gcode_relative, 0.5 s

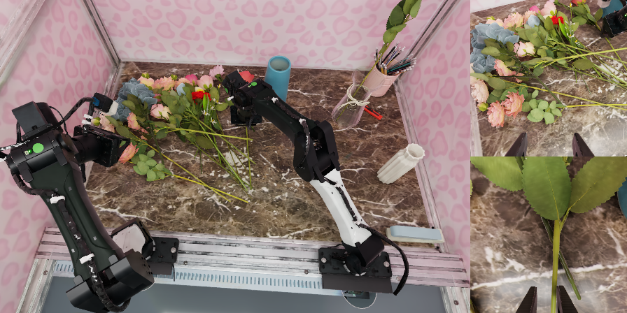R 444 30 35, 28 3 -96, 11 -99 0, 19. L 210 333 278, 65 -25 -72, -34 -94 1, 41. Camera -122 28 871, 46 3 -89, 6 -100 0

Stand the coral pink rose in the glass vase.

T1 G91 G1 X-0.5 Y0.8 Z0.2 A0.0 B0.0 C0.0 S17.8
T2 G91 G1 X0.0 Y0.0 Z0.0 A0.0 B0.0 C0.0 S40.5
